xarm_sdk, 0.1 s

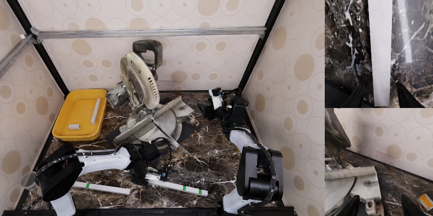R 455 -273 218, 83 49 -26, 50 -86 -1, 61. L 162 16 20, -4 -15 -99, -97 24 1, 51. Camera -129 -65 882, 64 0 -77, -1 -100 -1
right.set_servo_cartesian([455.3, -273.5, 218.3, -177.0, -74.8, 27.4])
right.set_gripper_position(538)
left.set_servo_cartesian([162.3, 15.6, 19.8, 179.7, -9.1, -104.1])
left.set_gripper_position(447)

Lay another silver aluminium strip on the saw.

right.set_servo_cartesian([455.3, -273.4, 218.3, -176.8, -74.7, 27.2])
right.set_gripper_position(546)
left.set_servo_cartesian([162.8, 17.1, 19.5, 180.0, -8.6, -103.7])
left.set_gripper_position(90)
